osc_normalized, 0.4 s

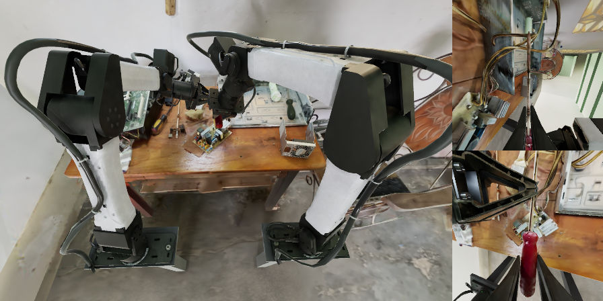R 353 5 146, 27 28 -92, 10 -96 -26, 23. L 449 20 142, 18 -91 -37, 4 -37 93, 4. Camera -81 5 560, 58 -4 -81, -4 -100 2

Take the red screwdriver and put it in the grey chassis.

[0.000, 0.003, 0.000, 0.003, -0.003, 0.004, 1.00, 0.000, 0.000, 0.000, 0.000, 0.000, 0.000, 0.34]
